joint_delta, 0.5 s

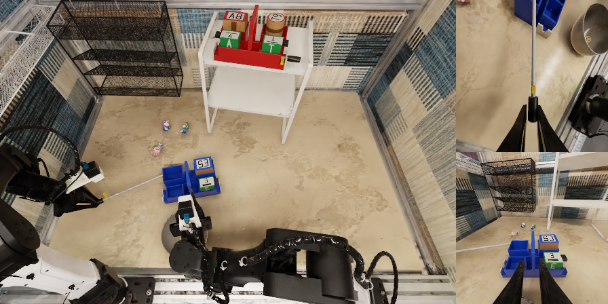R joints 82 122 56 57 70 10, 220 115 133, 98 21 -7, 20 -98 -3, 23. L joints 39 97 67 -77 24 98, 219 393 101, 3 -50 -87, -82 -51 27, 13. Camera -2 0 744, 52 1 -86, 0 -100 -1

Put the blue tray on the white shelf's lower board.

R505509500497505496499 L484747687377424650487
